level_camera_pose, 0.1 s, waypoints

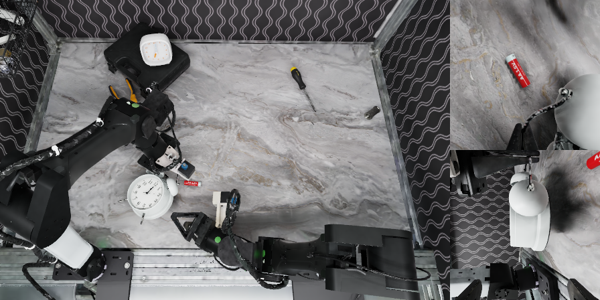R -96 739 101, -85 26 46, 24 96 -12, 81. L -134 772 250, 30 93 -20, -57 1 -82, 5. Camera 852, 1 93 37, 100 -1 0
R476685275415526546524596488081 L466693313530593480443501418005

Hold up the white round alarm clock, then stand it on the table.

R476685275415527545524596488082 L469689306533592477436504423000
